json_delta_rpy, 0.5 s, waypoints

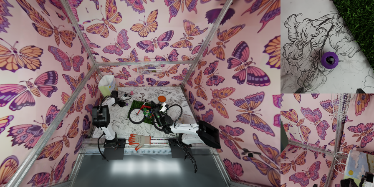R 255 -41 315, 89 34 28, 32 -5 -95, 33. L 399 261 78, 35 -35 -87, -69 -72 1, 56. Camera -116 49 883, 64 1 -77, 0 -100 -2

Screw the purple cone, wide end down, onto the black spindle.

{"right": {"position": {"x": -0.8, "y": -0.7, "z": 1.2}, "rotation": {"roll": 0.0, "pitch": -0.1, "yaw": 0.2}, "grip": 0.37}, "left": {"position": {"x": 15.4, "y": -12.3, "z": -25.2}, "rotation": {"roll": 0.0, "pitch": -0.8, "yaw": -1.6}, "grip": 0.59}}
